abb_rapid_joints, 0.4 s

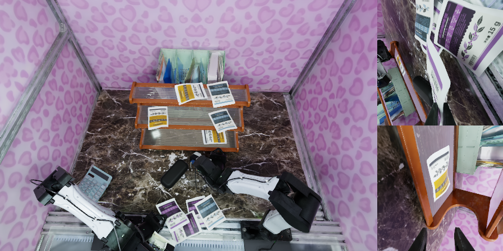R joints 55 90 40 -4 52 -44, 300 -113 95, 85 -16 -51, 50 -7 86, 34. L joints -123 55 26 -47 -47 19, 21 108 91, 53 -52 -67, -49 47 -74, 5. Camera -97 1 973, 52 2 -85, 4 -100 -1
T_ROB_R: MoveAbsJ [54.6,90.0,40.3,-4.2,51.7,-44.1], vmax, fine, tool0;
T_ROB_R: g_MoveTo 34.0;
T_ROB_L: MoveAbsJ [-122.7,54.7,26.1,-47.2,-47.0,18.5], vmax, fine, tool0;
T_ROB_L: g_MoveTo 5.4;

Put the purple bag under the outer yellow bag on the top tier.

T_ROB_R: g_MoveTo 33.9;
T_ROB_L: MoveAbsJ [-123.2,54.6,27.7,-50.3,-50.2,16.6], vmax, fine, tool0;
T_ROB_L: g_MoveTo 0.0;
